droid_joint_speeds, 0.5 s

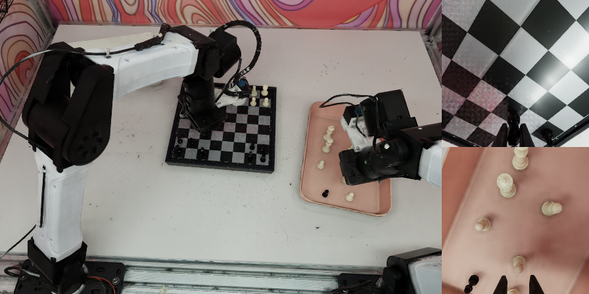R joints 15 67 36 -38 2 0, 236 -246 59, 35 8 -93, 24 -97 1, 19. L joints -36 120 95 -63 0 20, 330 70 53, 2 -1 -100, -82 -58 -1, 9. Camera -126 1 708, 53 4 -85, 5 -100 -1

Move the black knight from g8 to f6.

[-0.01, 0.04, -0.01, 0.02, 0.00, -0.01, 0.79, 0.01, 0.01, 0.00, 0.01, 0.00, 0.00, 1.00]
